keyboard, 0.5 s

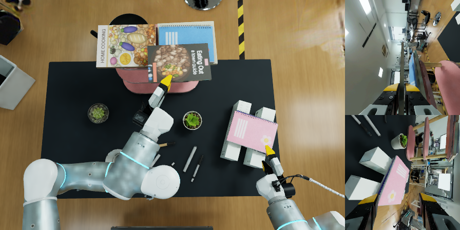R 377 982 16, -15 61 77, -12 -79 60, 89. L -11 758 263, 49 4 87, 0 100 -5, 9. Camera 1207, 0 98 18, 100 0 0

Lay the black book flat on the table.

L> a4 f3 w5 x9
